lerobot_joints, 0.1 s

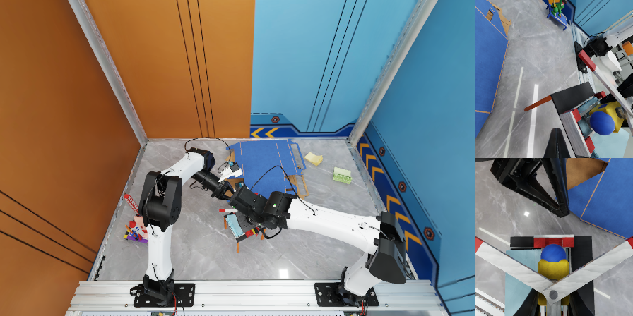R joints 64 94 81 -52 14 34, 210 27 160, 41 25 -88, 46 -89 -4, 28. L joints -17 120 94 -82 62 66, 295 63 136, -40 -81 -44, -77 3 64, 0. Camera -135 49 875, 65 1 -76, 0 -100 -1
{"right_j1.pos": 63.7, "right_j2.pos": 93.6, "right_j3.pos": 81.3, "right_j4.pos": -51.8, "right_j5.pos": 14.3, "right_j6.pos": 33.8, "right_grip.pos": 30, "left_j1.pos": -16.7, "left_j2.pos": 120.4, "left_j3.pos": 93.6, "left_j4.pos": -81.7, "left_j5.pos": 62.3, "left_j6.pos": 65.7, "left_grip.pos": 0}

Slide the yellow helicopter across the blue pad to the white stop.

{"right_j1.pos": 63.9, "right_j2.pos": 94.8, "right_j3.pos": 84.0, "right_j4.pos": -57.3, "right_j5.pos": 22.7, "right_j6.pos": 45.9, "right_grip.pos": 24, "left_j1.pos": -16.3, "left_j2.pos": 121.2, "left_j3.pos": 93.9, "left_j4.pos": -84.7, "left_j5.pos": 61.3, "left_j6.pos": 65.6, "left_grip.pos": 0}
